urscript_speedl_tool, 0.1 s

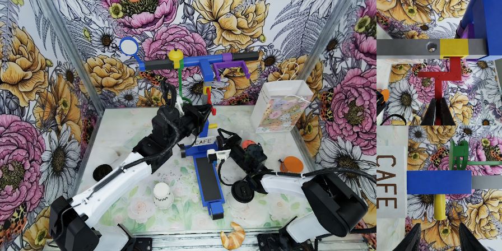R 136 652 490, -55 -1 84, 0 -100 0, 49. L 69 455 454, 71 0 70, 1 -100 0, 8. Camera 860, 0 77 64, 100 0 0

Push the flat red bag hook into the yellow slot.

speedl(in_tool([0.000, 0.000, 0.000, 0.00, 0.00, 0.00]), a=5) # right
rq_move(121) # right
speedl(in_tool([0.043, -0.011, 0.024, 0.03, 0.04, -0.01]), a=5) # left
rq_move(255) # left
